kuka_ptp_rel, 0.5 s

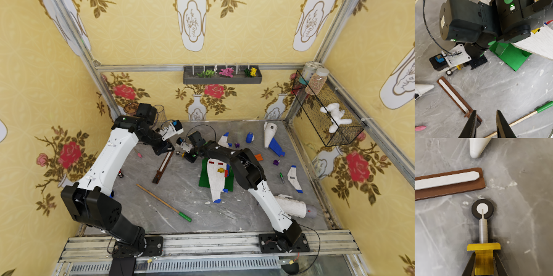R joints 40 147 116 -20 -14 -17, 456 131 14, 31 57 -76, 88 -47 0, 18. L joints -13 93 97 -73 21 43, 332 168 261, 26 -43 -86, -87 -50 -1, 21. Camera -109 17 849, 64 -1 -77, -2 -100 0

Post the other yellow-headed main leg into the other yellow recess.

R: PTP_REL {A1 0.01, A2 -2.80, A3 1.22, A4 -2.66, A5 -1.12, A6 -2.28}
R: GRIP(4.3)
L: PTP_REL {A1 7.47, A2 2.70, A3 -2.33, A4 -0.05, A5 3.48, A6 0.27}
L: GRIP(35.1)
